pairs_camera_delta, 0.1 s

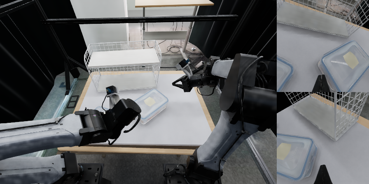R 195 -44 640, -71 8 70, 59 -47 66, 0. L -61 66 533, 9 -25 96, 95 -28 -16, 3. Camera 585, -2 -65 -76

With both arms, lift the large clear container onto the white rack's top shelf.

R: position x=-5 y=+19 z=+0 rotation rx=-2.1 ry=-6.9 rz=-1.8 | L: position x=+0 y=+18 z=+5 rotation rx=+0.9 ry=-3.0 rz=-4.2 grip=-3
